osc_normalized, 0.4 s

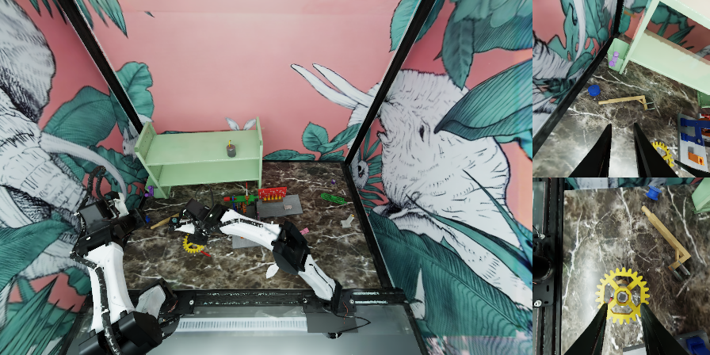R 212 222 128, 7 54 -84, 100 -9 2, 40. L 252 409 220, 71 11 -69, 38 -89 25, 26. Camera -106 -46 891, 63 -2 -77, -1 -100 2

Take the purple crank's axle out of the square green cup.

[0.209, -0.227, 0.176, 0.026, -0.025, -0.173, 0.14, 0.234, 0.162, -0.087, 0.095, -0.232, -0.063, 0.36]
